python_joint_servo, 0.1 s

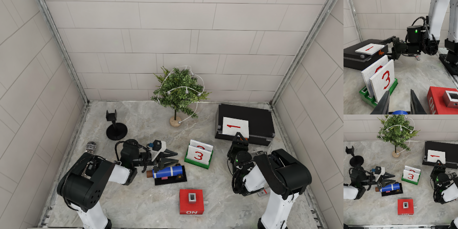R joints 17 108 21 80 26 94, 402 -262 116, 98 -16 -11, 11 -2 99, 73. L joints -21 99 29 64 61 5, 274 33 170, 11 -99 -5, -99 -11 0, 30. Camera -129 54 922, 65 -1 -76, 0 -100 1
right.servo_j([0.295, 1.881, 0.359, 1.400, 0.451, 1.641])
right.gripper.move(0.073)
left.servo_j([-0.368, 1.727, 0.512, 1.123, 1.073, 0.081])
left.gripper.move(0.030)

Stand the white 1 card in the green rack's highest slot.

right.servo_j([0.297, 1.865, 0.355, 1.398, 0.455, 1.641])
right.gripper.move(0.074)
left.gripper.move(0.031)
